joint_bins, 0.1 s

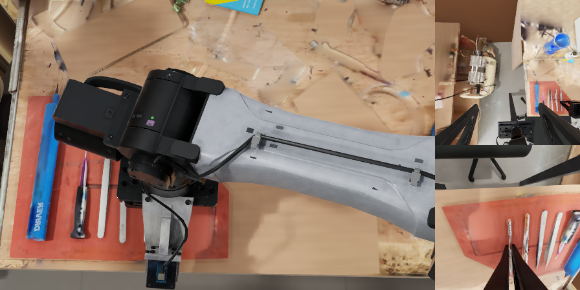R joints 72 152 142 -72 -4 -106, 156 113 19, -3 14 -99, 5 99 14, 7. L joints 12 76 97 -83 6 11, 273 442 306, 48 0 -88, -1 -100 0, 95. Camera 0 8 702, 30 7 -95, 2 -100 -7

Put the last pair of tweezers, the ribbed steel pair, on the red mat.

128 128 128 128 128 128 6 128 128 128 128 128 128 255
